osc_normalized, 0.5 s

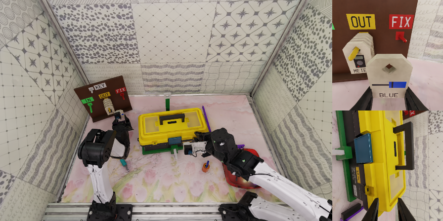R 268 -98 230, 74 45 -50, 56 1 83, 29. L 474 314 103, 96 28 -9, 28 -96 1, 45. Camera -107 29 895, 62 2 -78, 0 -100 -2

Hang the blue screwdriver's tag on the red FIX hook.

[-0.103, -0.298, -0.139, 0.028, 0.406, 0.045, 0.40, 0.378, -0.038, -0.008, -0.008, 0.003, -0.018, 1.00]
